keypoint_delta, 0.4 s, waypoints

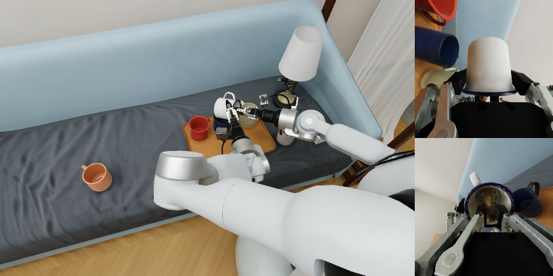R 99 773 641, -88 24 41, 40 83 38, 20. L 83 777 652, -19 11 98, -22 -97 6, 83. Camera 974, 0 84 55, 100 0 0

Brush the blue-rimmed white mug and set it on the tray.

R500500498508533499492465505 L500500500509539497490461502
